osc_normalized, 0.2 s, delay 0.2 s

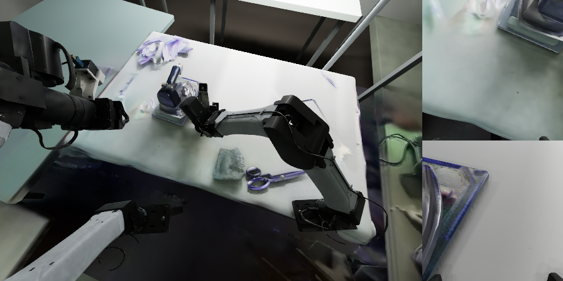R 452 82 13, 87 -3 -49, -4 -100 -1, 78. L 258 329 214, 41 0 -91, 1 -100 0, 70. Camera 38 78 562, 39 -3 -92, -4 -100 2

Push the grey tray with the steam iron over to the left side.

[-0.040, 0.122, -0.007, 0.059, 0.011, 0.066, -0.69, 0.000, 0.000, 0.000, 0.000, 0.000, 0.000, -0.49]
